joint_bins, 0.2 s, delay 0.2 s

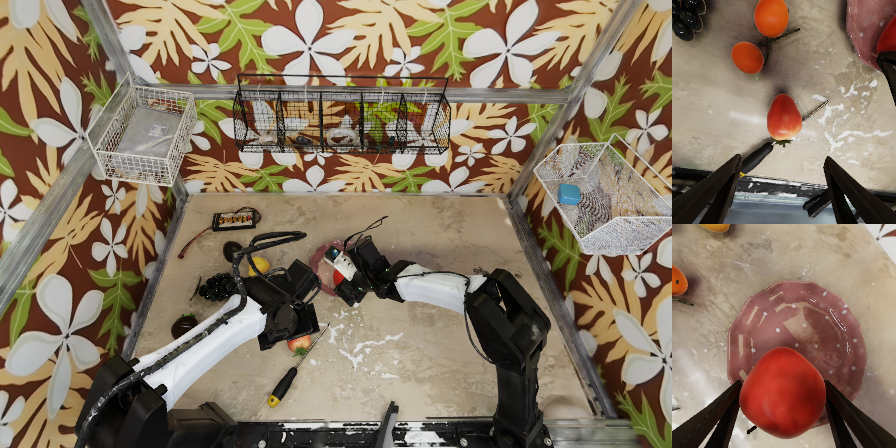R joints 41 115 74 -11 2 -15, 380 23 51, 46 36 -81, 78 -60 18, 83. L joints -37 77 55 -58 -1 -54, 206 158 111, 14 -9 -99, 28 -95 13, 86. Camera -96 72 885, 63 -2 -78, -1 -100 1

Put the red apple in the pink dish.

130 115 132 110 129 130 221 129 122 106 157 128 144 225
